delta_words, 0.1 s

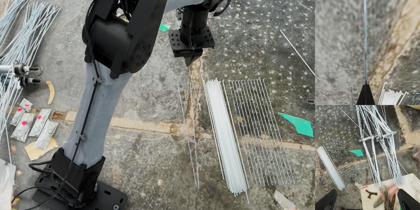R 376 383 212, 18 88 44, 91 2 -41, 95. L 83 654 501, -1 100 -4, 99 2 16, 1. Camera 694, 0 87 49, 100 0 0

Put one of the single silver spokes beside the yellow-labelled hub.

R right 0 L left 1 up 16 away 8 tipaway 2 ccw 1 tipright 1 close 1
